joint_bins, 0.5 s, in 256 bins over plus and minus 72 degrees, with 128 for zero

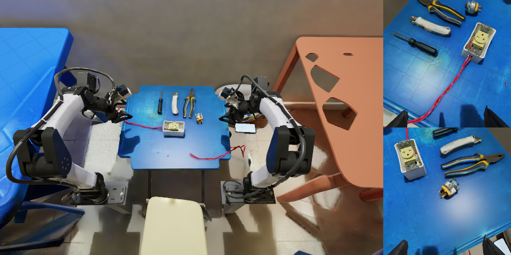R joints -2 86 61 -44 -41 -59, 322 -212 154, 29 65 -71, 91 -42 -2, 73. L joints 2 86 64 -48 40 59, 324 212 169, 29 -64 -72, -91 -42 2, 75. Camera -183 -48 906, 49 -2 -87, -1 -100 2

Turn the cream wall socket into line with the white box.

done
